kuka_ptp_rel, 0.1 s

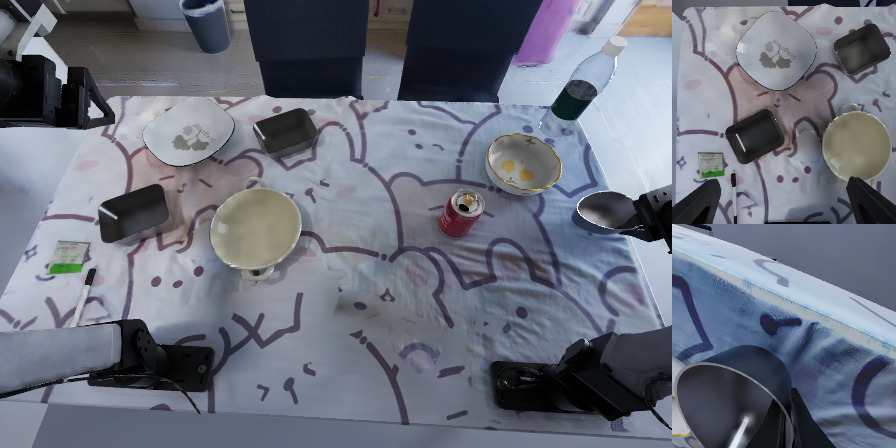R joints -40 96 61 -47 -14 28, 269 -497 55, 26 12 -96, -89 -36 -28, 4. L joints 12 77 98 -85 7 10, 273 369 308, 46 -2 -89, -1 -100 2, 92. Camera -32 5 617, 46 5 -89, 5 -100 -3

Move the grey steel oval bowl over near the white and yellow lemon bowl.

R: PTP_REL {A1 0.00, A2 -0.02, A3 0.08, A4 -0.14, A5 0.03, A6 0.00}
R: GRIP(0.0)
